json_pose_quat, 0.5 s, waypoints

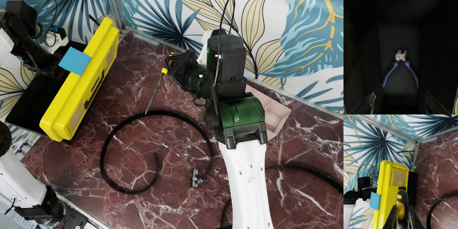R 453 145 324, 36 84 -40, 20 -49 -85, 15. L 358 507 160, 20 2 -98, 18 -98 1, 66. Camera 166 -20 748, 36 21 -91, 48 -88 -1
{"right": {"position": [0.453, 0.145, 0.324], "rotation": [0.504, -0.837, 0.006, -0.211], "gripper": 0.015}, "left": {"position": [0.358, 0.507, 0.160], "rotation": [0.003, -0.991, -0.090, -0.102], "gripper": 0.066}}

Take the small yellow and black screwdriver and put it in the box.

{"right": {"position": [0.443, 0.137, 0.258], "rotation": [0.473, -0.864, 0.021, -0.173], "gripper": 0.000}, "left": {"position": [0.321, 0.490, 0.243], "rotation": [0.000, -0.977, -0.121, -0.176], "gripper": 0.052}}
